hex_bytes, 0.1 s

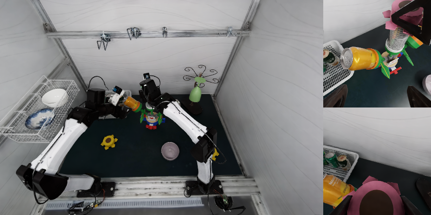R -76 529 579, -22 45 87, 96 -5 27, 66. L -212 558 486, 47 58 67, 82 -1 -57, 88. Camera 882, 0 76 65, 100 0 0

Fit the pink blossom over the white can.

7EE80181280280C80BB6080080080080080080000F
